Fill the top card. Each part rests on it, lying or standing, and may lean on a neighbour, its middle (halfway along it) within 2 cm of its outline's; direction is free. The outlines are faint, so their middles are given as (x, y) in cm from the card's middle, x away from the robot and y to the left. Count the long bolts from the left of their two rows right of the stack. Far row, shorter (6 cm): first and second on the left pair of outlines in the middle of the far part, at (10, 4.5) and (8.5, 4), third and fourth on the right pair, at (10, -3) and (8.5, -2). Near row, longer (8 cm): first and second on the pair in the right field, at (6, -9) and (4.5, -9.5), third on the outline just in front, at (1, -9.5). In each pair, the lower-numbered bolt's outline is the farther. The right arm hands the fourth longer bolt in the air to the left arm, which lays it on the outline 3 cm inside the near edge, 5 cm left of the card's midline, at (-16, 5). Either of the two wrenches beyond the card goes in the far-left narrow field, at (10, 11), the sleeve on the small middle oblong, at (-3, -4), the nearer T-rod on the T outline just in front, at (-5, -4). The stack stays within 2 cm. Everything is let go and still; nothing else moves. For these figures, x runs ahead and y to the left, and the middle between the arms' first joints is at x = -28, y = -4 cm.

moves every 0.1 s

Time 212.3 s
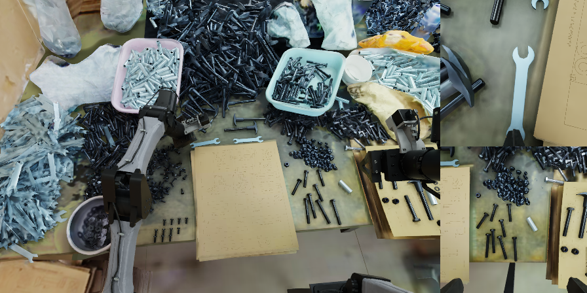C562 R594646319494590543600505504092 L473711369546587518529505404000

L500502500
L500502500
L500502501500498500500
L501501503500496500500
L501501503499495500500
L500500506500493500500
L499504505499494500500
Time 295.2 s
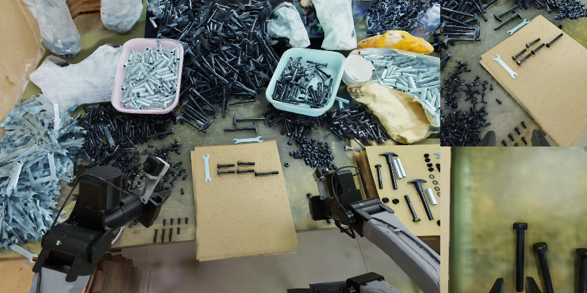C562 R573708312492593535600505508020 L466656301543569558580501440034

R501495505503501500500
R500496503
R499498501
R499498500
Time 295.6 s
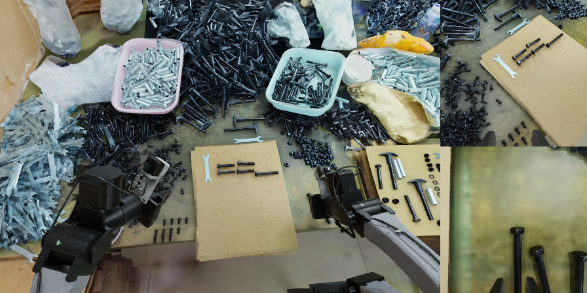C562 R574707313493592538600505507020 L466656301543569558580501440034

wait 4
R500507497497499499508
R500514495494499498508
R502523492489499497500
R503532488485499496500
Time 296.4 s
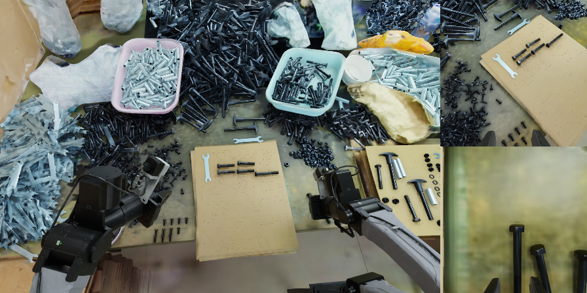C562 R574711312494594533600504507027 L466656301543569558580501440034

R503531487486499496500
R503527488488499497500
R502519491491499498500
R501515492493499498500
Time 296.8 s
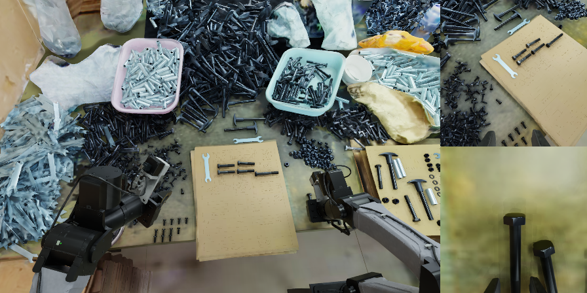C562 R575718309497597523600502507027 L466656301543569558580501440034

R501510494495499499500
R501508495496499499500
R500507496496499499500
R500507496496499499500
R500507496497499499500
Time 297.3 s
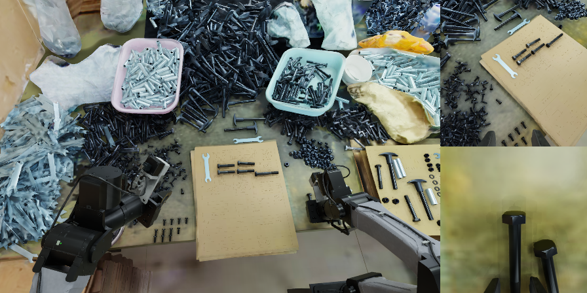C562 R575719309497598521600502507027 L466656301543569558580501440034

R500506496497499499500
R500505497
R500503498
hold
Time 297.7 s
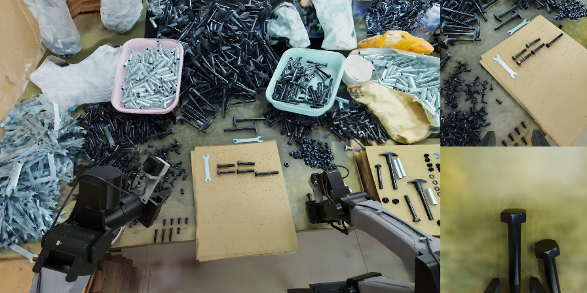C562 R575720308497598519600501507027 L466656301543569558580501440034

hold
hold
R501501499499500500472
R501501499499500500472
R500501499499500500490
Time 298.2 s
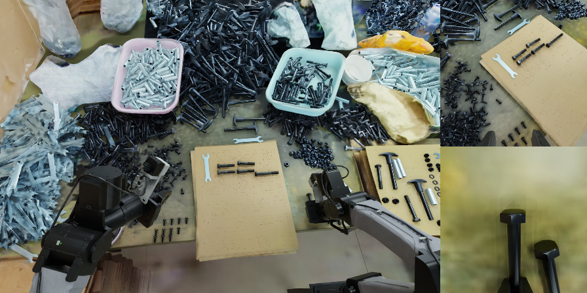C562 R575720308498598519600501507009 L466656301543569558580501440034

R499501498499499500492
R500501498499499500492
R500501498499500500492
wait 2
R499492503503500502492
R498483507508500503492
R496468512514500504492
R494454517521499506492
R491447520522494505492
R489447520520489504492
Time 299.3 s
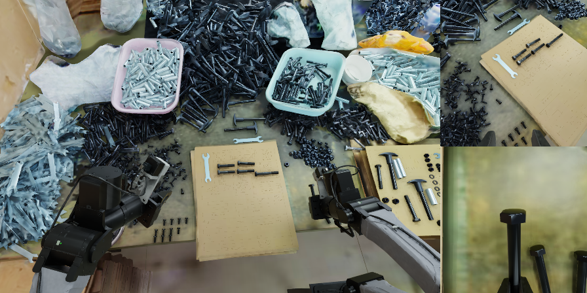C562 R574708313493593536600504509009 L466656301543569558580501440034

R480452524513474497492
R470453531509461492492
R457462536504445487492
R450477534499435483492
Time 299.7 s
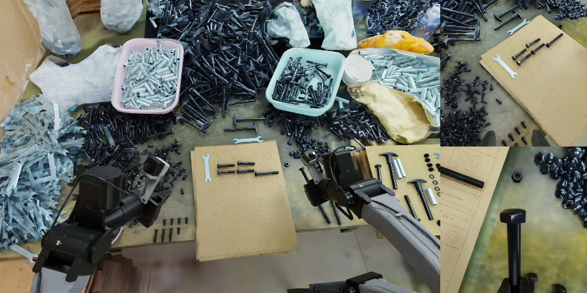C562 R565696325488592538589493544009 L466656301543569558580501440034

R448494528496429482492
R447502523495426484492
R452512515493431487492
R456519509492436490492
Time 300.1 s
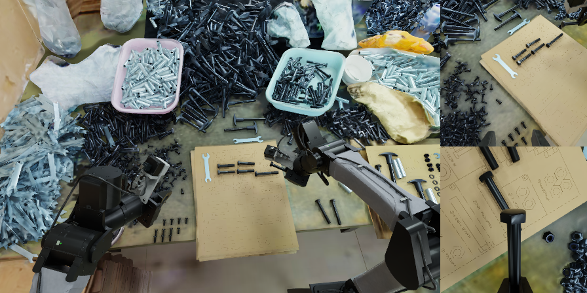C562 R550700335484596521540487591009 L466656301543569558580501440034

R467523500491449494492
R475525494490459496492
R485521490490474498492
R490516489491484499492
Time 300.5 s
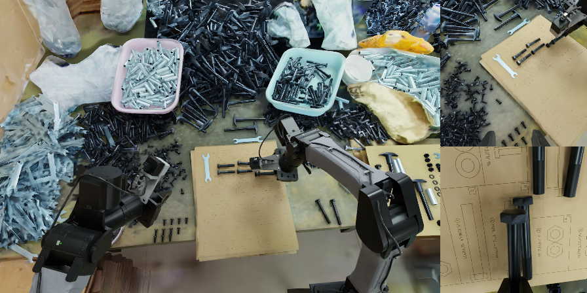C562 R544711336486599505504495600009 L466656301543569558580501440034

R493510489493491501492
R494507489494494501492
R494502491495496502492
R494500492496497502492
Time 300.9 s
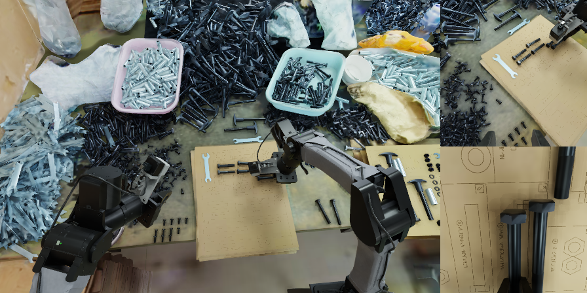C562 R545715335488599501499499600009 L466656301543569558580501440034

R494498493497498502492
R493496493497498502492
R494496493497499503492
R493496493497499503492
R493495493497499503492
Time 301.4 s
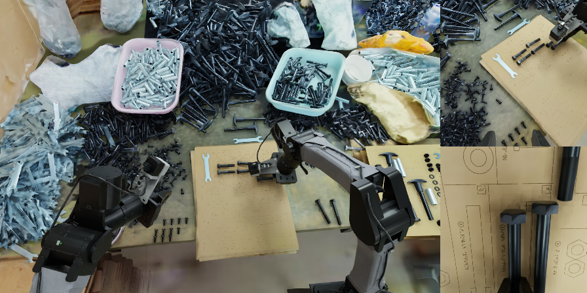C562 R544715334487599500499500600009 L466656301543569558580501440034

R494496494498499502492
R496496496
R498497498
R500497500
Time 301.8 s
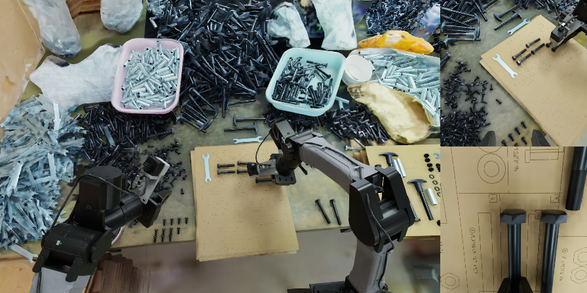C562 R543715333486599497498502600009 L466656301543569558580501440034

R500497501
R500497501
R500498501
R500498501
R500498501
R500498501
R500498501
R500498501
R500498501
R500498501500500500514
R500498501500500500512
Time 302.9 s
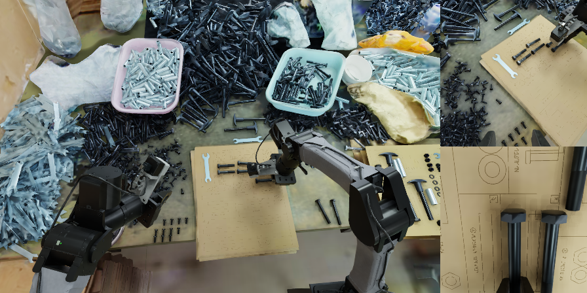C562 R543714333486599498498502600016 L466656301543569558580501440034

R500498501500500500509
hold
hold
hold
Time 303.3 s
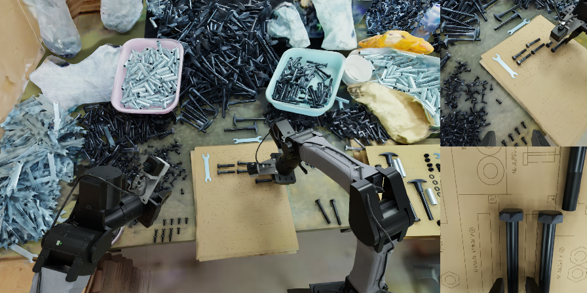C562 R543714333486599498498502600021 L466656301543569558580501440034

R500493501502500501500
R499485503504500502500
R498474505507500503500
R498466507510500504500
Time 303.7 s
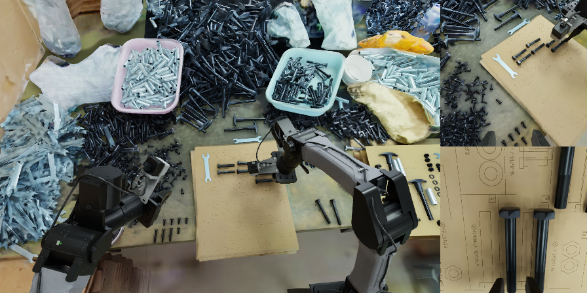C562 R542710334484599501498498600021 L466656301543569558580501440034

R507463505511507505500
R518465503510515505500
R543475493508534507500
R564486488507552509500
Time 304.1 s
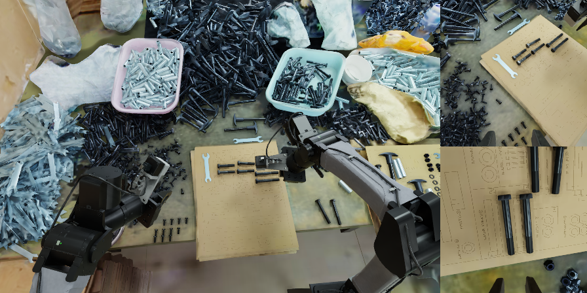C562 R548698331480597513514490599021 L466656301543569558580501440034

R577497481508566512500
R577500482511573514500
R566509484511570514500
R558516487511566514500
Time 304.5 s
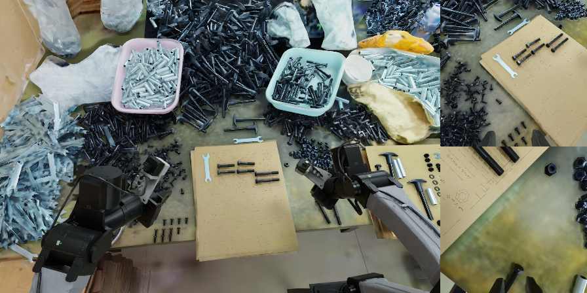C562 R572698318483594530573491568021 L466656301543569558580501440034

R542522493508552511500
R532523497505541508500
R519518506503527504500
R513515510502517502500
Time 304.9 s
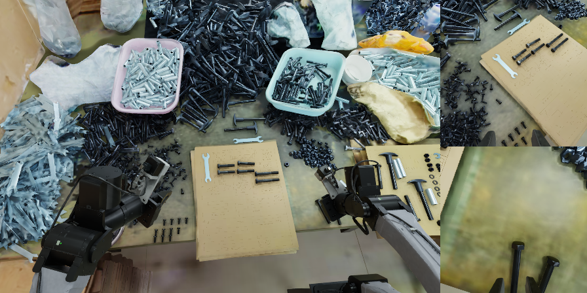C562 R579704313488593534592498538021 L466656301543569558580501440034

R509510511503510500500
R509511509502507499500
R508511508502506498500
R508511507502505498500
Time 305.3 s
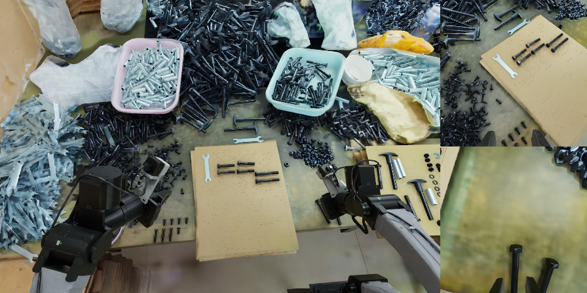C562 R580705314488593535594499535021 L466656301543569558580501440034

R508510507502505498500
R508510506502505498500
R508510506502505498500
R508510506502505498500
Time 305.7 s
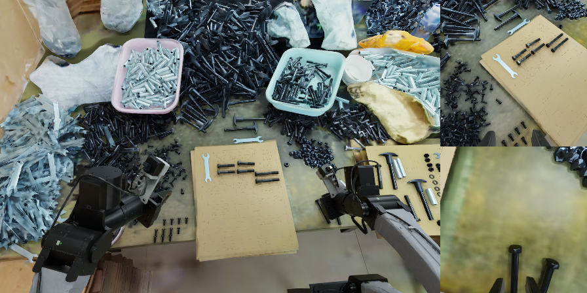C562 R580706314489593535594499534021 L466656301543569558580501440034

R507507507502504498500
R505502508503503499500
R503499507503502499500
R501499503
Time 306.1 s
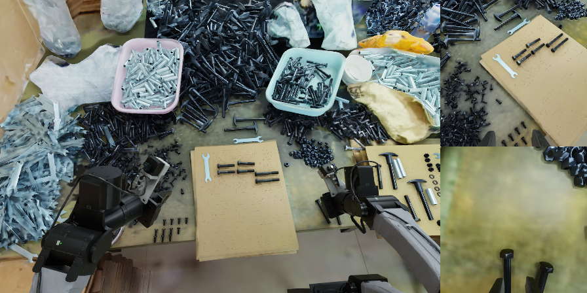C562 R582707316491592537595497531021 L466656301543569558580501440034

hold
hold
hold
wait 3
R499507497496499500507
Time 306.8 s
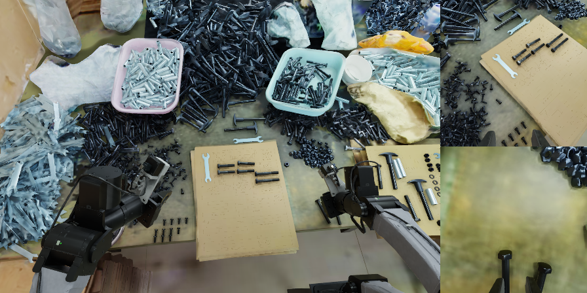C562 R582707316492592537595496530022 L466656301543569558580501440034

R500514494493498500507
R500523491489498499500
R499527488487498499500
R500526488488498499500
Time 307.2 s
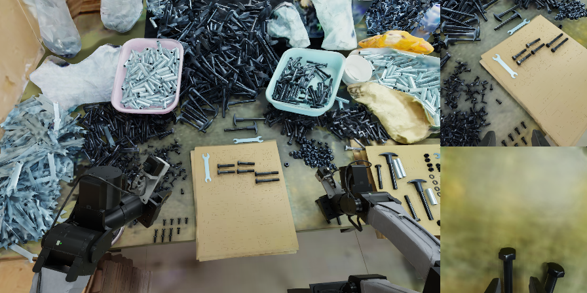C562 R582714314492596527595499530027 L466656301543569558580501440034

R500523488489498499500
R499516491492498500500
R499511494494498500500
R499506496497498500500
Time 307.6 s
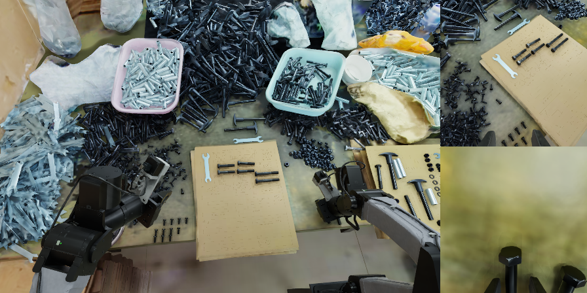C562 R582719311493598519595501530027 L466656301543569558580501440034

R499503498
R499501498
R499501498
R499501498
R499501498
R499501498
R499501498
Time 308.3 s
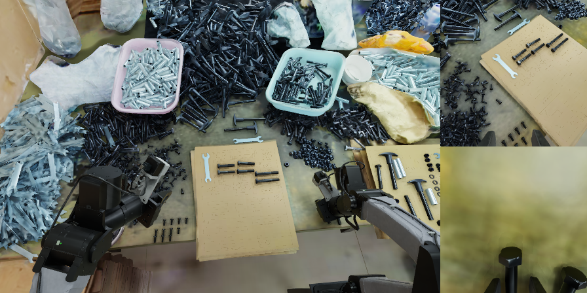C562 R582720311493598519595501531027 L466656301543569558580501440034

R499501498
R500501498
hold
hold
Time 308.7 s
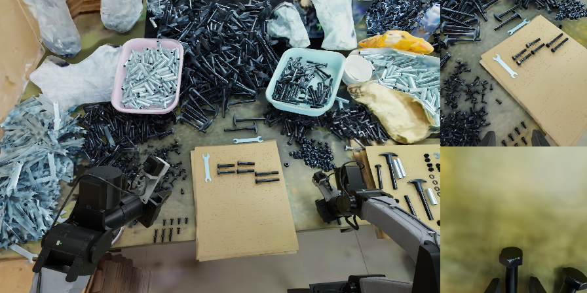C562 R582720311493598518595501532027 L466656301543569558580501440034

hold
R500501498499500500473
R500501498499500500473
R500501498499500500491
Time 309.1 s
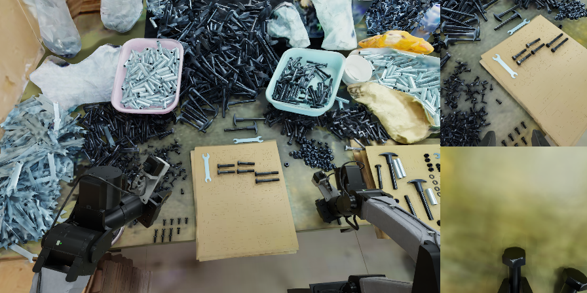C562 R582720311493598518595501532009 L466656301543569558580501440034

R500501499499500500492
R500500499499500500492
R500500500499500500492
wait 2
R500492504504500500492
R499483508508500501492
R499468514515500501492
R498454519521500502492
R492446523523495501492
R486445523521489500492
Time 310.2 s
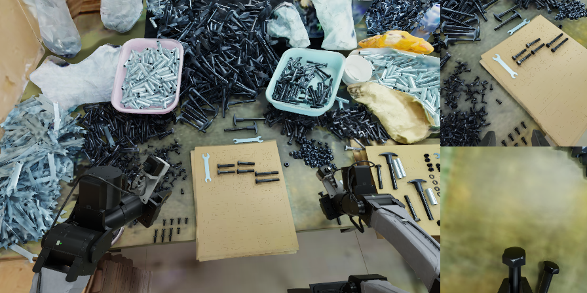C562 R582709315491594533594497534009 L466656301543569558580501440034

R465450528514472497492
R446449536510456493492
R426463537505442490492
R415482529498434488492
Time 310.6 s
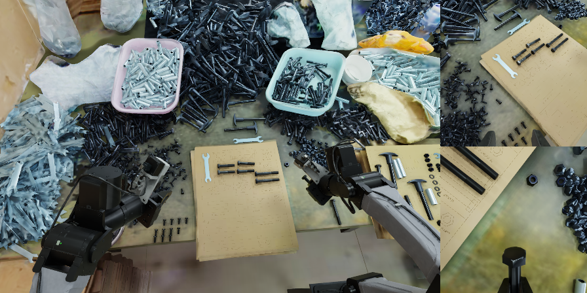C562 R565698326484593533570487570009 L466656301543569558580501440034

R415504513493434488492
R418515503491436489492
R437520494491448492492
R451522490490459494492
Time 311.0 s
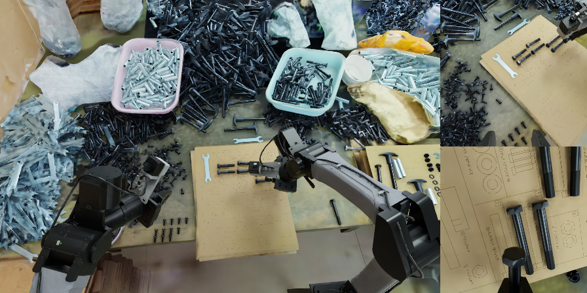C562 R540707328483598511516492598009 L466656301543569558580501440034

R473518489491474497492
R486514491493485498492
R494508493495492500492
R494504495496496501492
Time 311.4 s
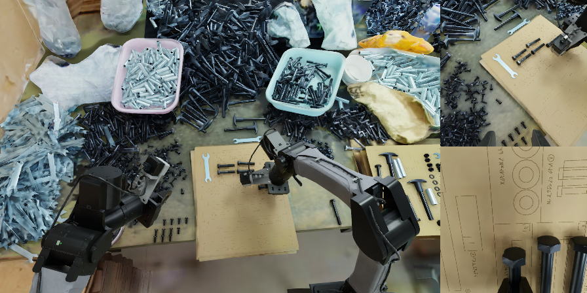C562 R538715325487599501499499600009 L466656301543569558580501440034

R493500497497497502492
R493498498498498502492
R492495498498499503492
R493495498498499503492
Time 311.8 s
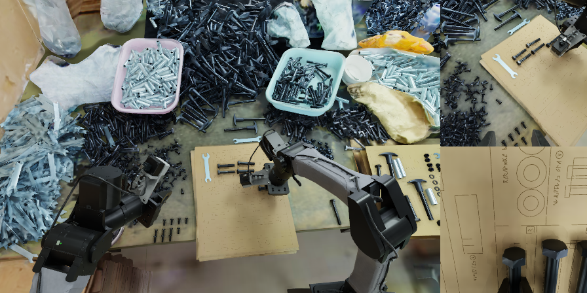C562 R538716325488599499498500600009 L466656301543569558580501440034

R493495498498499503492
R493495498498499503492
R493495498498499503492
R493495498499499503492
R494495498
R495495499
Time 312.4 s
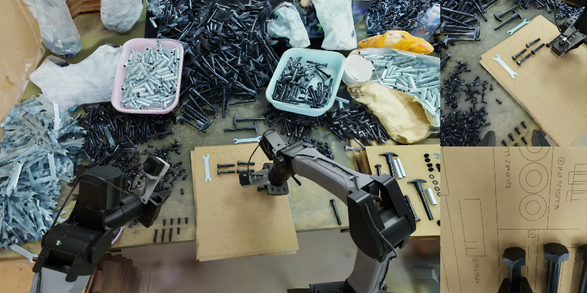C562 R537715325486599498498502600009 L466656301543569558580501440034

R496495500
R497496501
R499497500
R500498500
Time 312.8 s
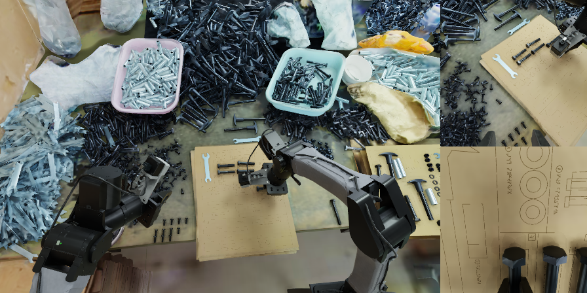C562 R536715325486599498497502600009 L466656301543569558580501440034

R500498501
R500498501
hold
R500498501
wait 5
R500498501500500500518
R500498501500500500518
R500498500500500500515
hold
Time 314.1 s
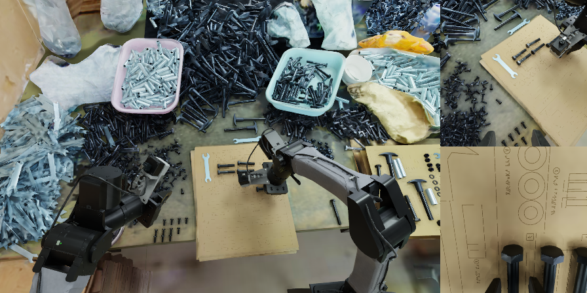C562 R536714325485599498497502600026 L466656301543569558580501440034

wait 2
R499491501502500501500
R498483504505500503500
R496470506508500505500
R495461508511500506500
R504460511511504506500
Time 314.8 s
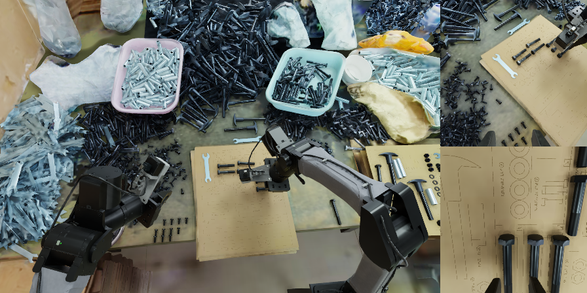C562 R535705326481598506497494600026 L466656301543569558580501440034

R512464514510507506500
R536476523508516503500
R557487530505525502500
R581499532502535500500
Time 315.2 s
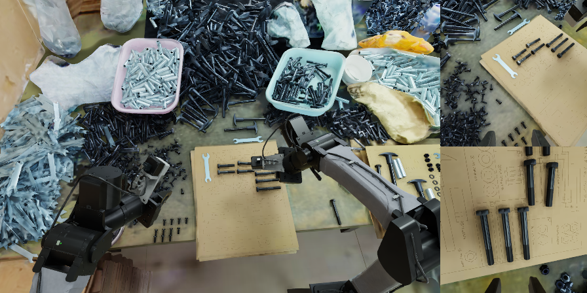C562 R545695333477596518511485598026 L466656301543569558580501440034

R593506530501540499500
R599508523501543499500
R600506519502544498500
R595505511503542498500
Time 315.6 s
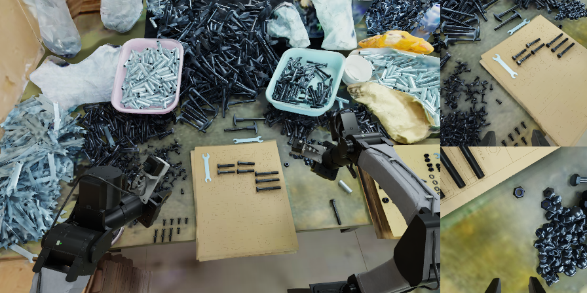C562 R576696338487597523551487585026 L466656301543569558580501440034

R589504507505540498500
R576509501503534498500
R565514498501530498500
R547521498499523498500
